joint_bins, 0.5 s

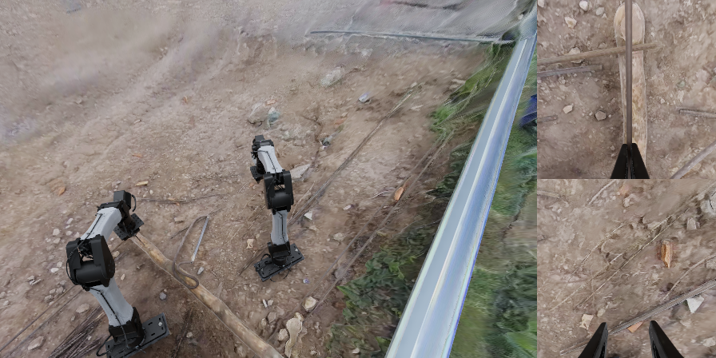R joints -17 98 88 -71 -1 -9, 333 -397 228, 16 -2 -99, -14 -99 0, 39. L joints -16 108 84 -56 -7 -36, 385 208 161, 21 6 -98, 34 -94 1, 5. Camera -418 -11 1188, 58 -32 -75, -49 -87 0

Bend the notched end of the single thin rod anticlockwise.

128 128 128 128 128 128 107 163 111 107 130 127 114 0
